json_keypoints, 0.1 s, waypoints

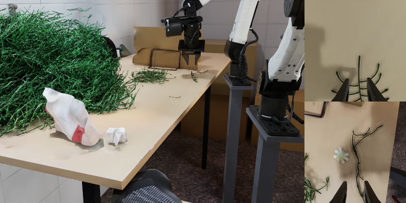R 176 -293 121, -7 -47 -88, -99 13 1, 28. L 81 738 44, 21 21 -96, 73 -68 1, 28. Camera 247 984 337, 7 -95 -29, -100 -7 0
{"right": {"points": [184.6, -236.4, 226.9, 199.9, -295.9, 121.1, 152.6, -289.9, 121.6]}, "left": {"points": [55.5, 712.6, 158.4, 98.1, 721.7, 44.1, 63.2, 754.0, 43.5]}}

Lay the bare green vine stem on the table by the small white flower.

{"right": {"points": [181.3, -232.2, 248.1, 195.8, -290.7, 141.6, 148.1, -284.3, 142.4]}, "left": {"points": [52.1, 705.6, 204.0, 94.6, 714.9, 89.6, 59.3, 747.3, 89.2]}}
